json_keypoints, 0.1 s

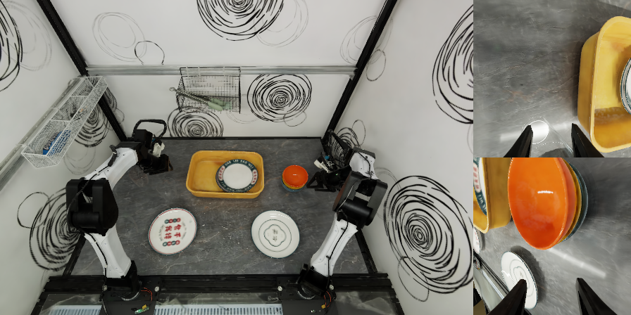R 362 -396 99, 10 60 -79, 13 -80 -59, 56. L 443 248 120, 33 -28 -90, 1 -95 30, 39. Camera -133 -57 883, 65 -1 -76, -1 -100 1
{"right": {"points": [349.2, -468.0, 194.3, 356.7, -365.5, 121.7, 366.6, -425.9, 77.0]}, "left": {"points": [403.0, 281.3, 227.8, 443.5, 219.7, 128.5, 442.9, 276.2, 110.9]}}

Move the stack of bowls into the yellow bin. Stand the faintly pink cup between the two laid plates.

{"right": {"points": [376.3, -471.3, 202.5, 387.2, -374.1, 123.3, 397.1, -437.7, 83.0]}, "left": {"points": [394.3, 311.6, 225.6, 436.6, 267.9, 117.9, 436.1, 327.7, 110.3]}}
